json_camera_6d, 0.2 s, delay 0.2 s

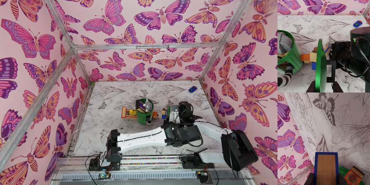R 247 129 902, -32 -17 93, -5 99 17, 31. L 189 147 665, 13 -33 94, 99 2 -13, 24. Camera 888, -1 -62 -78
{"right": {"position": [0.247, 0.129, 0.902], "rotation": [0.946, -0.008, 0.324, -0.048, 0.985, 0.166], "gripper": 0.031}, "left": {"position": [0.189, 0.147, 0.665], "rotation": [-0.021, -0.944, -0.329, 0.991, 0.024, -0.132], "gripper": 0.024}}

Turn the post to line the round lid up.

{"right": {"position": [0.218, 0.128, 0.906], "rotation": [0.901, -0.028, 0.433, -0.049, 0.985, 0.166], "gripper": 0.000}, "left": {"position": [0.189, 0.147, 0.665], "rotation": [-0.021, -0.944, -0.329, 0.991, 0.024, -0.132], "gripper": 0.024}}
